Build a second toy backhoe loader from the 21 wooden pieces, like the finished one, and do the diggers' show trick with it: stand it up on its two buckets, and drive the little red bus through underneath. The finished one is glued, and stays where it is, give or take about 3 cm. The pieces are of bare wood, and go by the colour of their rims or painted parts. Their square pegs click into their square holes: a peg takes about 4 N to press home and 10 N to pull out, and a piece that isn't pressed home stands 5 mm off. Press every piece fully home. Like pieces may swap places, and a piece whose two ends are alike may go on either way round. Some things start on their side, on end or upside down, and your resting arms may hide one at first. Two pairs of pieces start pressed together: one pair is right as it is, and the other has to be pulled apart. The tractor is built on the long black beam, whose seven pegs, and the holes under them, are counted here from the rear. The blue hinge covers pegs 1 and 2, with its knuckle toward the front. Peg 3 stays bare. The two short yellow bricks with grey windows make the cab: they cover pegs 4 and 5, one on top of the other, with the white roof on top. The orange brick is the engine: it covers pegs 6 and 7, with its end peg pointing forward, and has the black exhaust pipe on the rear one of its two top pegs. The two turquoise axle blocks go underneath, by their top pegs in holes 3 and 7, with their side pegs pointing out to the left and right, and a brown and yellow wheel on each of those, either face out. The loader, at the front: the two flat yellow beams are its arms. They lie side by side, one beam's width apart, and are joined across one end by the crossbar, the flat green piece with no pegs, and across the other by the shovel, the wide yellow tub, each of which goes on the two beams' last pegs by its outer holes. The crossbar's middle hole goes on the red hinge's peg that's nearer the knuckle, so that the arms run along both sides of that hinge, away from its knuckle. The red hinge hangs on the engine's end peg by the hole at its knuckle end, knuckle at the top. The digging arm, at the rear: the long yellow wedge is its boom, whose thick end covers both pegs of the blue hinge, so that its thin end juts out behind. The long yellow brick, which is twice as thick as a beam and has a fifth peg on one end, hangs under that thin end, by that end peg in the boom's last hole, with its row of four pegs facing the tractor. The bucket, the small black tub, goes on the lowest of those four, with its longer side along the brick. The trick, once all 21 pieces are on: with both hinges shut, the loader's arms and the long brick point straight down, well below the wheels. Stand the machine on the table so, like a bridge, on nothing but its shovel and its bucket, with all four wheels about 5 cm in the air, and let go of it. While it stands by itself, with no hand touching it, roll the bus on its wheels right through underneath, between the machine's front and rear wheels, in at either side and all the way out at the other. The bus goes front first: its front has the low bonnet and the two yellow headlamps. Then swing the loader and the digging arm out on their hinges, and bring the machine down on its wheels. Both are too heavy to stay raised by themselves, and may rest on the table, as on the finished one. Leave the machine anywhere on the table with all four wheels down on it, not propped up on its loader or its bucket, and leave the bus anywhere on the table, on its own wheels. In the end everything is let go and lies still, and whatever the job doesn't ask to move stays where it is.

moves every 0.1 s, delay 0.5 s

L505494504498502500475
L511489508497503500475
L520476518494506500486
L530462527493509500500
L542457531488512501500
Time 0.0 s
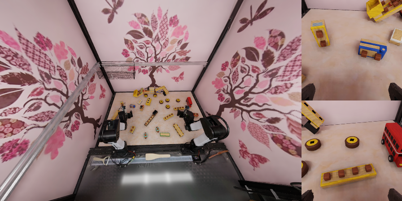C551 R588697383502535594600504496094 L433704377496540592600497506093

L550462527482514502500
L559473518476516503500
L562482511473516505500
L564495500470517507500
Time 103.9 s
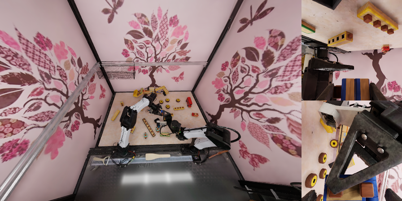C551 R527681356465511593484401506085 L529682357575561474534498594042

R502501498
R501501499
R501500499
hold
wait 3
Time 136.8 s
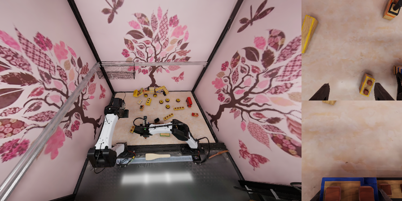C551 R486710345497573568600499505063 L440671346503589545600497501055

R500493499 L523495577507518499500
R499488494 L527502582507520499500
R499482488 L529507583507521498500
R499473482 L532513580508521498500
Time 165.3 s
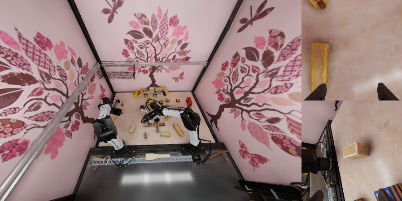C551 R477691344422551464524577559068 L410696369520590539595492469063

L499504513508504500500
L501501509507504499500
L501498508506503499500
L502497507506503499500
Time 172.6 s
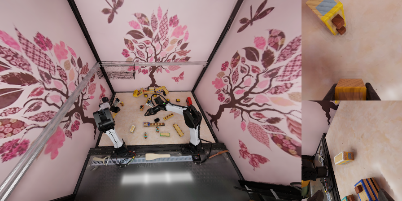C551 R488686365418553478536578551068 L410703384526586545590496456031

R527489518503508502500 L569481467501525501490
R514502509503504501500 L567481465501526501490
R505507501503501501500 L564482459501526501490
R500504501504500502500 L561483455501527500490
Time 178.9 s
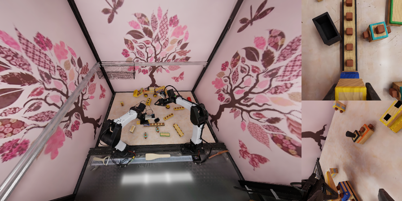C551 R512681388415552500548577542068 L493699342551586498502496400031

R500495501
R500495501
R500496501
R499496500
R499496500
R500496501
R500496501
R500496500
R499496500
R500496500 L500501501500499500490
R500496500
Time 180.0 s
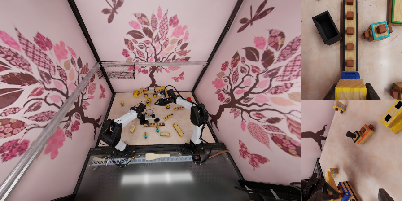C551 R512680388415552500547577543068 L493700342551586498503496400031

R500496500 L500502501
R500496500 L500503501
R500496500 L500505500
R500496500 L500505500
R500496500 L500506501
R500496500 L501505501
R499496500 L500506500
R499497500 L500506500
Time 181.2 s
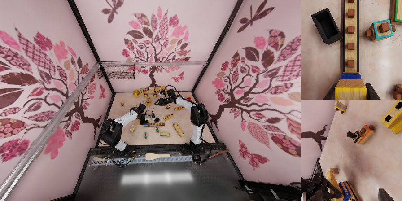C551 R512680388415552501547577543068 L493702342551586499503497400031

L500503500
L500503500
L500503500
L500502500
L500502500
L500502500
L500502500
L500502500
hold
L495511497498499503490
L490520494496499506490
L484528491494498510490
L478534488492497513490
L474537484491497516490
L471541481490497517490
L472538482491497517490
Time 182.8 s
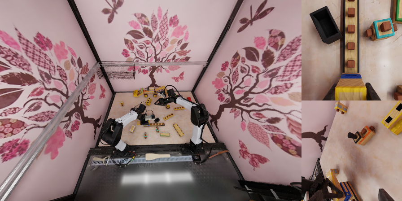C551 R512679388415552501547577544068 L493703343551586499503497400031

L472537482491497517490
L487515493496498508490
L501493503501499499490
L500496501
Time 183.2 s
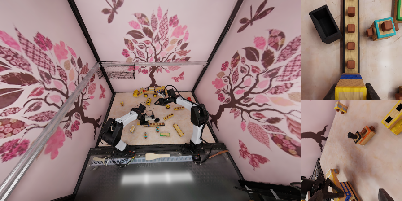C551 R512679388415552501547577544068 L493704343551586499503497400031

hold
L498500501
L498500501
hold
L498501501
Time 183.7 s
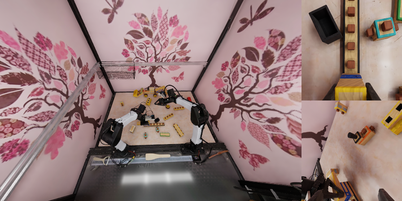C551 R512679388415552501547577543068 L493704343552586499503497400031

L498501501
L498500501
L498500501
L498501501
L498500501
L498500501
L498501501
L498500501499499501534
L498501501499499501534
L498500501500499501529
L499495502
L499493502
L499492502
L499493501
L499493501
L499493501
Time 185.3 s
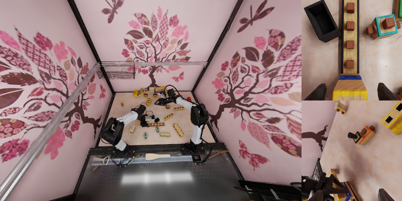C551 R512679388414552501547577543068 L493706342551586498504495400064

L499492501
L499493501
L496483500
L493473500
L489459500
L487446501
L480442510504497499500
L475445513504494500500
L473464530506485501500
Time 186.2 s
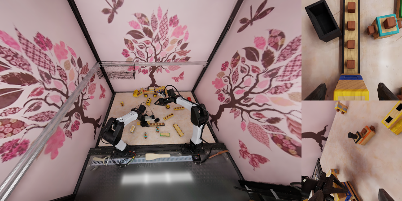C551 R512679388414552501547577543068 L493705342550587497504494400064

L473480544509478501500
L470491557513471501500
L469493567516466500500
L464497570518463498500
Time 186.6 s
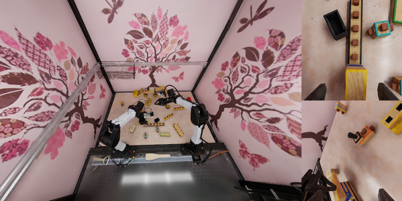C551 R512679388414552501547577543068 L488691346551586503509498400064

L460500570518461497500
L455499568520460495500
L452495568522460494500
L447492564525460492500
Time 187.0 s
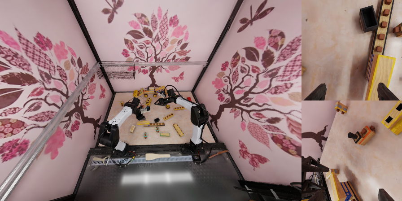C551 R512679388414552501547577543068 L480689359546586522532507405064

L444489561526459491500
L440486555529459489500
L438483550531459488500
L435480543533459487500
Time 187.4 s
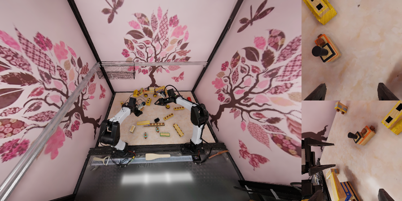C551 R512679388414552501547577543068 L467695375534581547564516425064

L433476538535460487500
L432473529538461486500
L430471522540461485500
L434474516540465486500
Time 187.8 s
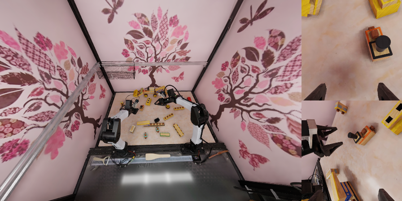C551 R512679388414552501547577543068 L451701386515570570589521459064

L438475514539468487500
L454480516533478492500
L468484518527486496500
L480482518522492499500
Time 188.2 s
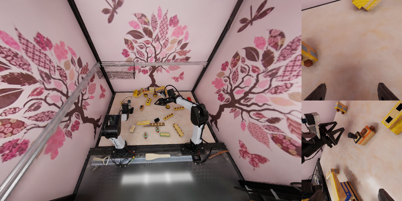C551 R512679388414552501547577543068 L433707390492553585599515500064

L486481517518495501500
L488473516516496502500
L489469515514497502500
L490469513513497502500
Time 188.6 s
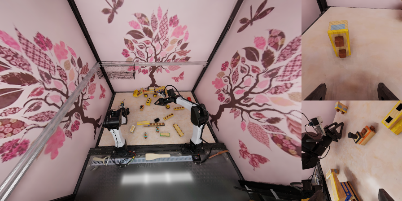C551 R512679388414552501547577543068 L419714392474537589596503527064

L490472512511497502500
L491474511510497502500
L491475511509497502500
L491476511509497502500
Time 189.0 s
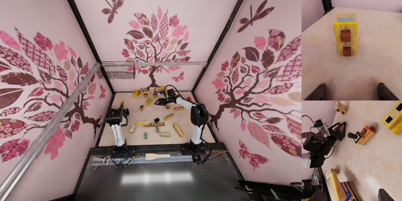C551 R512679388414552501547577543068 L418716393473533591596500529064

L491476511509497502500
L491476510509497501500
L492477510509497501500
L492477510509498502500
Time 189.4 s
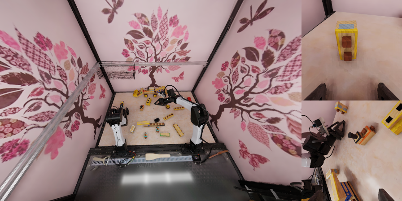C551 R512679388414552501547577543068 L418715393472531591596500529064

L492477510509498502500
L492477510508498502500
L492478510508498502500
L492478509508498502500
L492478509508498502500
L492478509508498502500
L492478509508498502500
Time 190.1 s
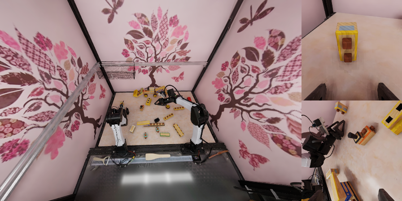C551 R512679388414552501547577543068 L418715394472530591596499529064

L492478509508498502500
L493479509507498502500
L495483507506498501500
L497489504504499501500
L498492502
L498493501
L499494501
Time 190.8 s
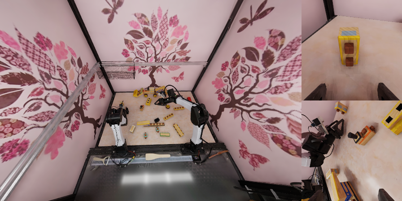C551 R512679388414552501547577543068 L416712395471527592595499530064

L499494501
L499495501
L499495501
L499495501
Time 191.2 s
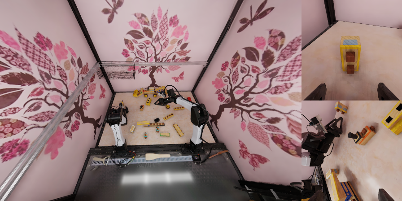C551 R512679388414552501547577543068 L416711396471525592595499531064

L499495501
L499495501
L499495501
L499495501
L499496501
L500496501
L500496501
L500496501
L500496501
L500496501
L500496501
L498495506
L496494512
L492495521501499501500
L490501525
L490511525496500500500
L491524522492500500500
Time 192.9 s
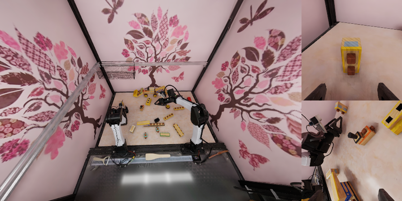C551 R512679388414552501547577543068 L415710396470523592595499531064

L494531514490500499500
L497531509490501499500
L498528505491501499500
L498526504492501499500
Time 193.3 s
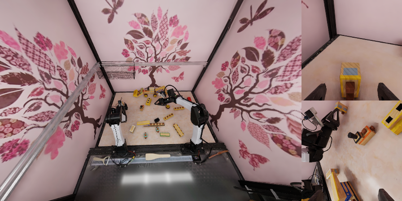C551 R512679388414552501547577543068 L413702404469515594595497532064

L500525502493501500500
L502524500493502500500
L502523498493502500500
L502521498494502499500
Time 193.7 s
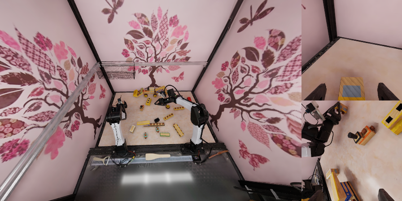C551 R512679388414552501547577543068 L410704410467516593594498534064

L502520498494501499500
L502521498494502499500
L503521498494502499500
L503520498494502499500
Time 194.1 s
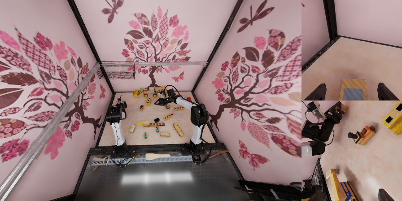C551 R512679388414552501547577543068 L409705411467517593594498534064

L503521498494502499500
L503521498494502499500
L503521498494502499500
L503520498494502499500
L503520498494502499500
L503519499494501499500
L502516499495501499500
L502515499496501499500
L502514499496501500500
L502513499496501500500
L502512499496501500500
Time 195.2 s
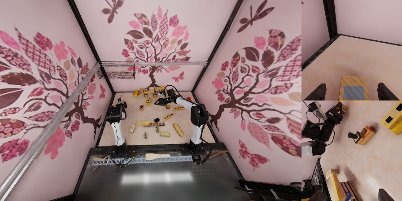C551 R512679388414552501547577543068 L409706411467519593594498534064

L502512499496501500500
L502512499496501500500
L502512499496501500500
L502512499496501499500
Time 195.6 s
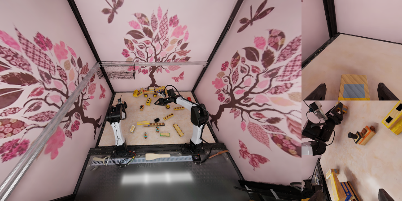C551 R512679388414552501547577543068 L409707411467519592594498534064

L502511499497501499500
L502509500
L502506500
L502505500
L502504500
L502503500
L502504500
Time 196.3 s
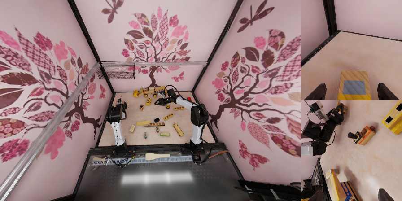C551 R512679388414552501547577543068 L409709411467521592594499534064

L502504500
L502504500
L502503500
L502504500
L501503500
L501503500
L501503500
L501503500
L501503500
L501502500
L501502500
L501502500
L501502500
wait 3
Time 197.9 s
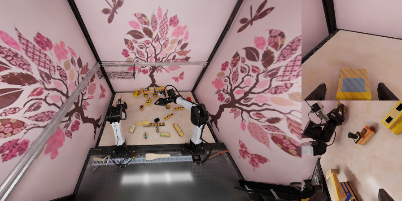C551 R512679388414552501547577543068 L409710410468522592594499533064

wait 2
L500500500500500500460
L500500500500500500460
L500500500500500500460
L500500500500500500470
L500500500500500500470
L500500500500500500470
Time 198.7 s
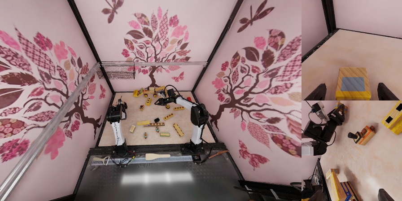C551 R512679388414552501547577543068 L410710411468522592594499533047

hold
hold
hold
hold
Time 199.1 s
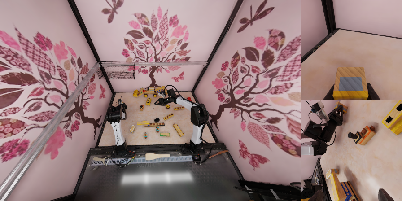C551 R512679388414552501547577543068 L410710411468522592595499533031

R507498505500502501500 L500490500
R514495509500504501500 L500479500
R526488518500508501500 L502465499
R539482525499512501500 L504451499500501500490
R549478530500514501500 L514440498499503502490
R554474530500515500500 L522438496497506503490
R542487521500511500500 L540446491490511505490
R528502512500507500500 L557454488485515507490
R513513502499503500500 L568465484480519509490
R505518498 L571473480478520510490
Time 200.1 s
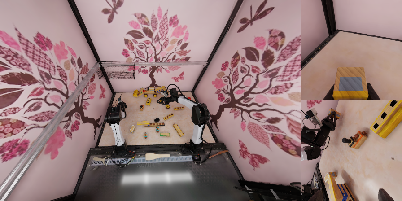C551 R520678394415552508550577539068 L410703410468525592595499533031

R503515497 L569483475477521511490
R501509498 L568489470476521512490
R500506499 L567493464477521514490
R500506498 L565492461478522515490
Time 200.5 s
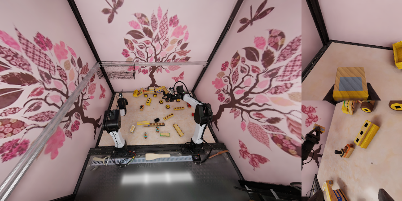C551 R534675403416551519555577533068 L425684409479531593598506520031

R501507498 L562493456479522515490
R501507497 L558492453480522516490
R501507497 L554494449482522517490
R501507497 L552495445482523517490
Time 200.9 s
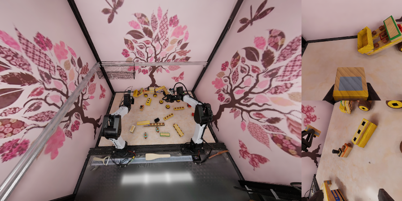C551 R535677403416551519555577533068 L448679403497549587598517494031

R501507497 L547497442483523518490
R501507497 L542498441484523519490
R501507497 L538501438485524520490
R501507497 L534505437485524521490
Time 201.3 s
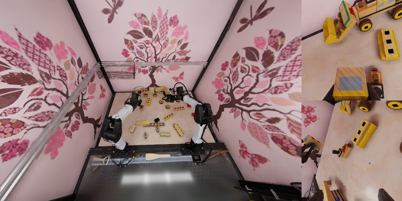C551 R535677403416551519555577534068 L470677393511566574590525465031

R500505498 L529508435485525521490
R500502500 L526511435485525522490
L520517434485526524490
L517520434485527525490
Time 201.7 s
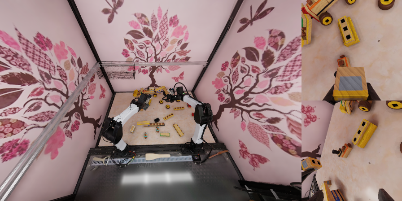C551 R535678403416551519555577533068 L489677377518579558573529438031

L511523433486529526490
L506523434486529526490
L500525435487530526490
L496527437488531526490
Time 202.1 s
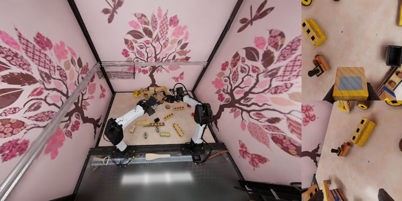C551 R535679402416551519555577532068 L503679358519589541546529416031

L491531439488532527490
L486536441488533528490
L480544449489531528490
L475548456489529528490
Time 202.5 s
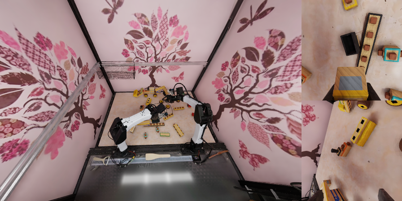C551 R535679402416551519555577533068 L511686339509597524512523403031

L475543468492522523490
L478536478494516517490
L482526486497510512490
L485520490498507509490
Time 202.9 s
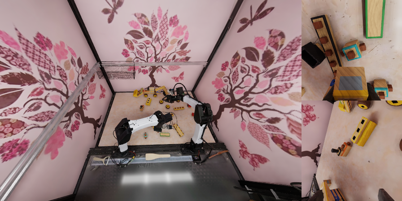C551 R535679402416551519554577533068 L515695323496599514476512404031

L486516492499505507490
L485513492499503507490
L484510493499502507490
L484509493499502508490
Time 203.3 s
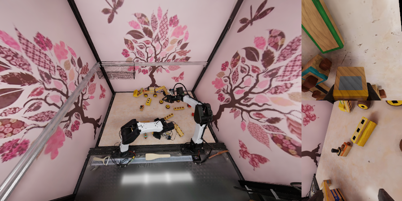C551 R535679402416551519554577533068 L512708315483598509457501409031

L483509493499502508490
L482510493498502509490
L482508493499502509490
L482506493499501508490
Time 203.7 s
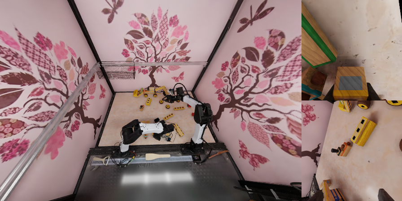C551 R535679402416551518555577533068 L513711315484598510455501411031

L481504493499501508490
L481503493498501508490
L481503493498501508490
L481503493499501508490
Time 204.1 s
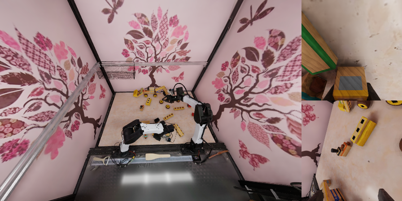C551 R535679402416551518555577533068 L513713315484598510455501411031

L481503493499501508490
L481503493498501508490
L481503493498501508490
L481503493499501508490
L481503493499501508490
L481503493498501508490
L481503493498501508490
L481503493498501508490
L481503493499501508490
L481503493499501508490
L481503493498501508490
L481503494498501508490
L481503494498501508490
L481503494498501508490
L481503494498501508490
L481503494498501508490
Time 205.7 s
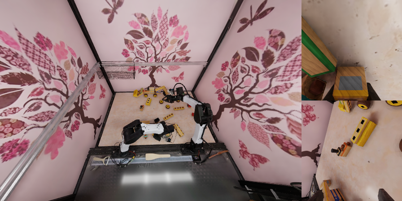C551 R535679403416551519555577533068 L513714315483598510454502411031

L482503494498500507490
L483503494498500507490
L484503495498500506490
L485502495498499506490
L486502495498499506490
L487502495498499506490
L488502496498499505490
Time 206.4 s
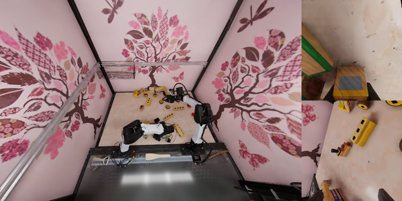C551 R535679403416551519555577533068 L513714314482598511453501412031

L490502496498499504490
L490502496498499504490
R492502500503498498508 L490502496498499504524
R484503500506495495508 L490502496498499504524
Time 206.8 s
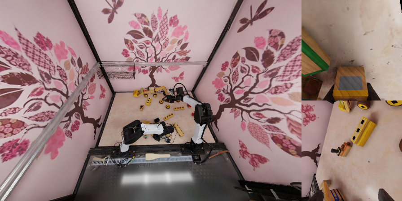C551 R535679403416551519555577533068 L511714314481598511453500412031

R469506502513490491505 L490501496498499504522
R457509502518487486500 L496499498
R445515500523483481500 L502488499
R441518498526481478500 L504479499
R441520497529480477500 L507465499
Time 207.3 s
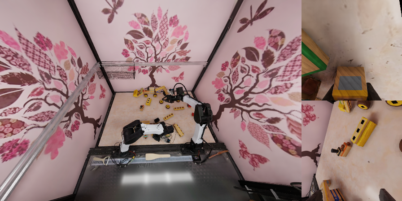C551 R534679403416551519554577534075 L510714313479597510453498412053

R442521495531480477500 L512453498
R444522492531480477500 L511444500501497496500
R444521490532480477500 L507438502502494495500
R448525489530481479500 L494442515503482491500
